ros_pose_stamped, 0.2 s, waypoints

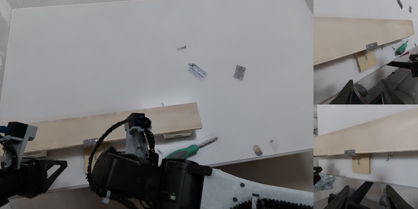R 174 105 126, 41 37 -83, 0 -91 -41, 60. L 183 260 116, 35 -58 -73, -24 -81 53, 45. Camera 97 58 641, 37 -10 -92, -12 -99 5
right_pose: {position: {x: 0.1744, y: 0.1052, z: 0.1259}, orientation: {x: -0.956, y: 0.044, z: -0.205, w: 0.205}}
right_gripper: {position: 0.0596}
left_pose: {position: {x: 0.1827, y: 0.2599, z: 0.1159}, orientation: {x: 0.929, y: -0.060, z: 0.209, w: 0.300}}
left_gripper: {position: 0.0448}

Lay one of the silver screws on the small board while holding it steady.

right_pose: {position: {x: 0.1741, y: 0.1084, z: 0.1304}, orientation: {x: -0.954, y: 0.046, z: -0.205, w: 0.213}}
right_gripper: {position: 0.0595}
left_pose: {position: {x: 0.1846, y: 0.2600, z: 0.1167}, orientation: {x: 0.928, y: -0.060, z: 0.212, w: 0.301}}
left_gripper: {position: 0.0454}
